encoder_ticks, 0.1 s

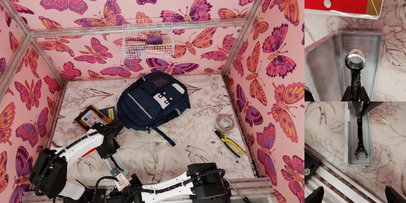R joints 98 104 73 -39 35 58, 42 103 101, 53 35 -77, 55 -83 0, 86. L joints -33 90 55 -63 -3 -68, 192 187 55, -8 11 -99, 56 -81 -13, 12. Camera -96 -45 983, 54 -1 -84, -5 -100 -3
3160,3235,2878,1605,2448,2709,86,1671,3068,2677,1334,2012,1269,12

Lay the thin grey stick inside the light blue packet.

3160,3235,2878,1605,2448,2709,86,1665,3067,2671,1358,2021,1264,5
